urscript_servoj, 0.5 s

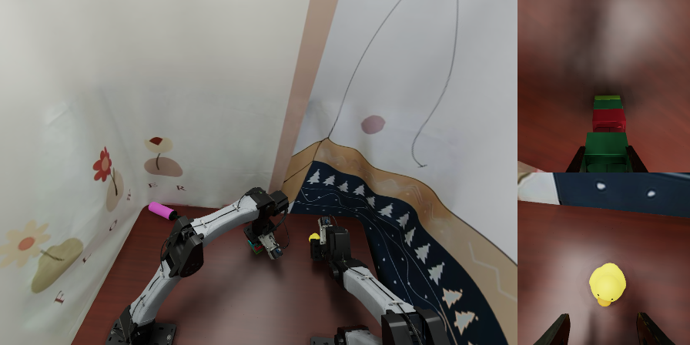R joints 10 72 27 -1 2 1, 321 -260 73, 70 9 -71, 13 -99 1, 55. L joints -48 137 128 -82 0 93, 306 -33 83, -1 1 -100, -62 78 2, 30. Camera -94 -54 865, 69 5 -72, 7 -100 1
servoj([0.1756, 1.2481, 0.4779, -0.0130, 0.0331, 0.0217]) # right
rq_move(102) # right
servoj([-0.8412, 2.3850, 2.2377, -1.4382, -0.0005, 1.6256]) # left
rq_move(171) # left

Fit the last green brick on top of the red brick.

rq_move(101) # right
servoj([-0.8376, 2.3809, 2.2137, -1.4325, 0.0021, 1.6162]) # left
rq_move(207) # left
